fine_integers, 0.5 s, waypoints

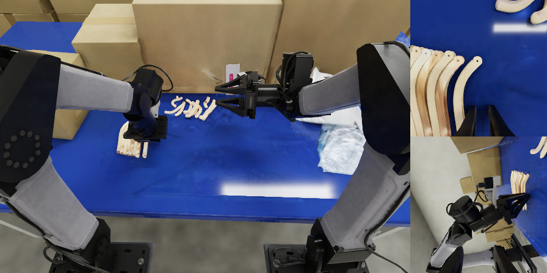R 350 -27 171, 8 99 -7, -22 -5 -97, 37. L 331 163 19, 31 0 -95, 0 -100 0, 17. Camera -75 3 562, 60 1 -80, 1 -100 -1
35000,-2712,17094,-16266,2457,1000,3680,33139,16304,1916,30994,66,5008,1706

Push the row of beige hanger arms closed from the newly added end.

35007,-2711,17112,-16361,2490,978,3806,33280,16375,1986,31078,68,5225,1713
